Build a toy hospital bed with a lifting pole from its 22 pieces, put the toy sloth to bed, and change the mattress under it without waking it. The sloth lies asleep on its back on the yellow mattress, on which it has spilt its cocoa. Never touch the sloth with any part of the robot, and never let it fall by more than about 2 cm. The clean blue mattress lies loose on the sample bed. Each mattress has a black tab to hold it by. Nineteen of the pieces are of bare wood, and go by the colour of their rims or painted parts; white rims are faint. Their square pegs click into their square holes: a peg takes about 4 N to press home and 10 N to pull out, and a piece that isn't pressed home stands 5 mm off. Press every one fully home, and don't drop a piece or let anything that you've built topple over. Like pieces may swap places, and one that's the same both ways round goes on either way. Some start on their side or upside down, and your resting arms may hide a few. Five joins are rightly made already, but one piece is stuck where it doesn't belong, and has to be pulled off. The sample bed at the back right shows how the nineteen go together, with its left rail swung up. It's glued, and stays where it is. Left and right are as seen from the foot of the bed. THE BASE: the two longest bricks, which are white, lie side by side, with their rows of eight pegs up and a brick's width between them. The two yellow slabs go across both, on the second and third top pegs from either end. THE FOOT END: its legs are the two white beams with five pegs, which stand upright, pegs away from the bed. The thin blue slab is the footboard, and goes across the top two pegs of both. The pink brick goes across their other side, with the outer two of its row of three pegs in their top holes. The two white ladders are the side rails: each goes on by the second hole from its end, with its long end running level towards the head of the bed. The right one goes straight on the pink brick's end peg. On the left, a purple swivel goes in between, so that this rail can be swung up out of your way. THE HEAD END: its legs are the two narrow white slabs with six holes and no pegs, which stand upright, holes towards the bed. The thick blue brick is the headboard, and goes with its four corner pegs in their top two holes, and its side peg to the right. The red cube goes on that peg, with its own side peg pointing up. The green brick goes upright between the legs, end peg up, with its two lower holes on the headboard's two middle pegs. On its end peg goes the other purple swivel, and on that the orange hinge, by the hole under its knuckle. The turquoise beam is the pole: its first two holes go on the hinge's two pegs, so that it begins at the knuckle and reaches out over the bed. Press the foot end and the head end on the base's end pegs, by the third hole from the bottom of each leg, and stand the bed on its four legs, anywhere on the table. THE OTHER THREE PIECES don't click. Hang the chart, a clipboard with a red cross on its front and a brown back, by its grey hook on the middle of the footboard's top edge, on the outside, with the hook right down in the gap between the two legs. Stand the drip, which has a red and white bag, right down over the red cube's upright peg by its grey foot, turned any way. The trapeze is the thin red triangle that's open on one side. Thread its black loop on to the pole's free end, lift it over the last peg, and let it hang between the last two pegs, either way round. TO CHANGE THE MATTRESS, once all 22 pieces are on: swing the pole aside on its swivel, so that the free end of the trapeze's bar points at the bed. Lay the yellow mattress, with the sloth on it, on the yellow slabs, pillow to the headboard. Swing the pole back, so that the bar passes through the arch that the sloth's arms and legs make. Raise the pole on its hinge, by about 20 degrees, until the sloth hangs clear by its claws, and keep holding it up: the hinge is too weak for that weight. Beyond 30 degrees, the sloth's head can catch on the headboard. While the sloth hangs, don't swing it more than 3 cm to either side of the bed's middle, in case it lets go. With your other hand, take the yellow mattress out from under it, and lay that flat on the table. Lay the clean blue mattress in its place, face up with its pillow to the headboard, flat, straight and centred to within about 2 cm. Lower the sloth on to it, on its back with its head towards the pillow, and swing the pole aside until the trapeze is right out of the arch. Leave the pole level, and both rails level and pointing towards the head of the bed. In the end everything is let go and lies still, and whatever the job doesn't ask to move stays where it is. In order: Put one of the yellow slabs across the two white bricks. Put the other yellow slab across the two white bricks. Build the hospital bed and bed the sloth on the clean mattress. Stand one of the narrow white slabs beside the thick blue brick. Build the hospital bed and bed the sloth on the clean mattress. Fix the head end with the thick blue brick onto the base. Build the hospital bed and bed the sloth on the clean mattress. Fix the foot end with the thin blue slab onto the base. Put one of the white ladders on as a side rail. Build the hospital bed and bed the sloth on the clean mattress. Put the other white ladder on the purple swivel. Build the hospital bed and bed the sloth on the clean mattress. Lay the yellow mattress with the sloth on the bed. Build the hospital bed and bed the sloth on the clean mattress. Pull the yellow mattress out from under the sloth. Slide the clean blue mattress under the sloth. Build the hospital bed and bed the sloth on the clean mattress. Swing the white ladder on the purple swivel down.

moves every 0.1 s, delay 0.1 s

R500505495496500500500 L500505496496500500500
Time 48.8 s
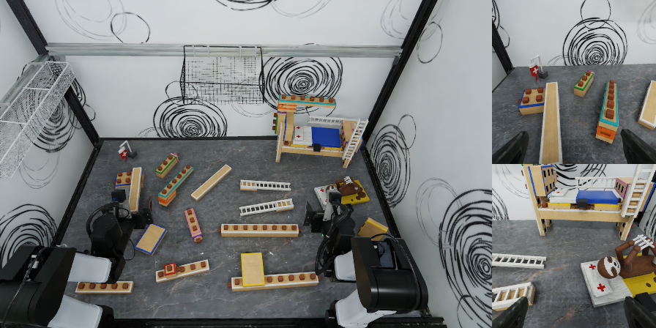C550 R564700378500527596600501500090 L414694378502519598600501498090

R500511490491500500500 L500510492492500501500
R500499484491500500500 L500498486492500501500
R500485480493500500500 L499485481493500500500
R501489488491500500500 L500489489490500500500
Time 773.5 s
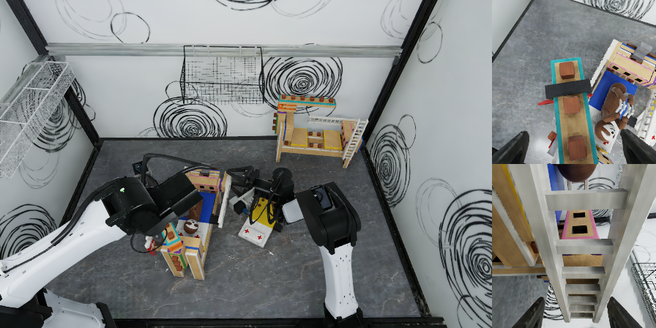C550 R487690396408503539500400508058 L445655347476576560593499538089

R500496502 L492486511498503501500
R500497502 L490479516
R500497502 L489476519
R500497501 L490477520500502502500
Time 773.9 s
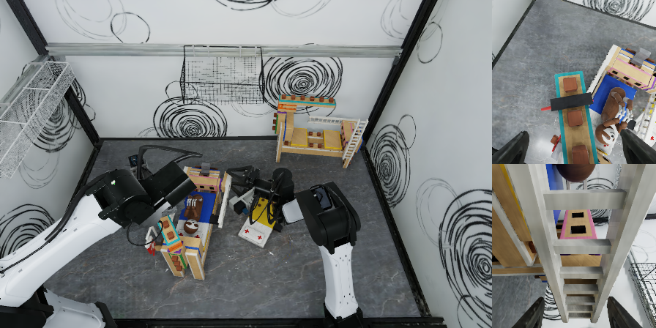C550 R487690396408502540501400507058 L443651350477577560593499537089

R504496499502499500500 L491481517500501501500
R507496497 L493485514500500501500
R513496495 L489486511502496498500
R517496491501498500500 L485486510504493496500
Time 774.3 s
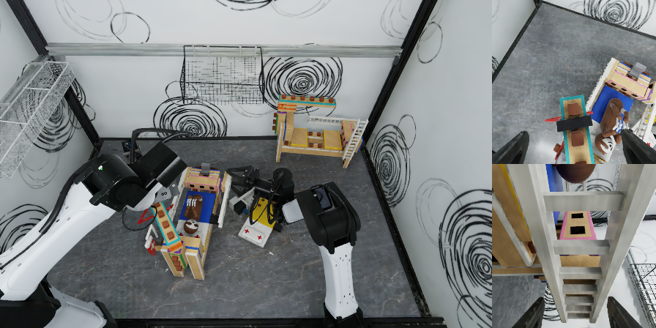C550 R487689396408502539501400506058 L440646355476576560593499538089

R523496487 L478485509507488494500
R526491485503497501500 L474483508509486492500
R527486483504497501500 L467482506511482490500
R528483482505497501500 L461481505513479489500
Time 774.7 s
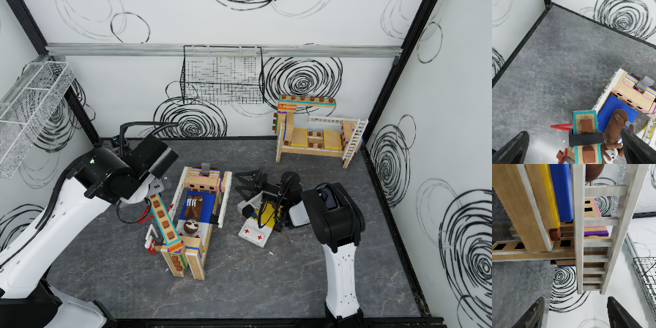C550 R495693393408504539500400509058 L434644357472576559588496547089

R524483484504498501500 L458492503511477492500
R519485487503499501500 L459504502508478495500
R512488490503499500500 L467509502505482498500
R507489492 L474510503504485499500
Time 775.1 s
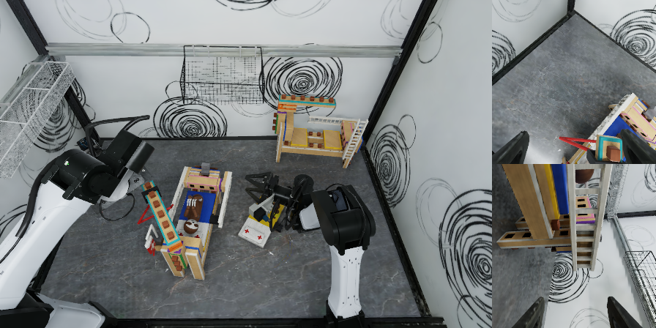C550 R503691391408503540501400508058 L422644357465575557576487564089

R503490494 L479507502504488500500
R502490495 L480505501504489500500
R502491495 L482503500504490500500
R502491496 L485500500504492500500
